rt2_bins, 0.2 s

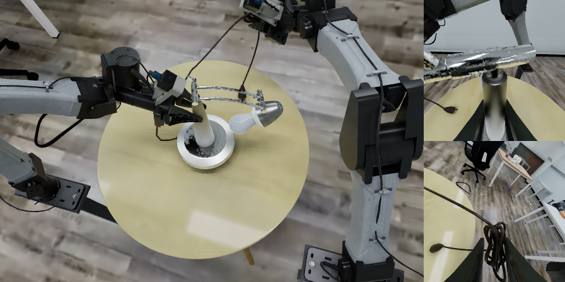R 513 -69 214, 36 82 -44, 86 -11 50, 34. L 233 -4 200, 1 -96 -27, -100 -1 -1, 31. Camera -61 -193 774, 37 22 -90, 27 -95 -13

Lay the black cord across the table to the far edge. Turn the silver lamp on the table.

0 130 124 129 126 123 125 238 129 128 127 127 128 112 209
